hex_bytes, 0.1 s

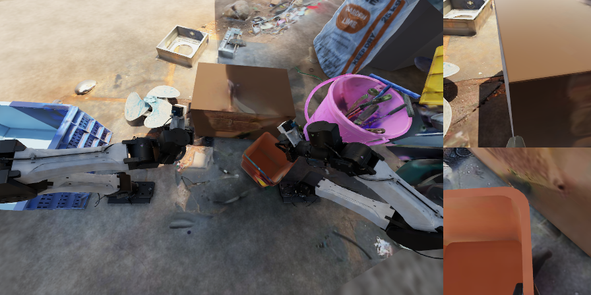R 262 531 245, -47 74 47, 73 3 68, 4. L -112 483 318, 20 33 92, 97 3 -23, 0. Camera 710, 4 92 39, 100 -5 0

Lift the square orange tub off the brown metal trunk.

7CD7FF83A7F78087FFFFF7E78988087ED8687F9FFF
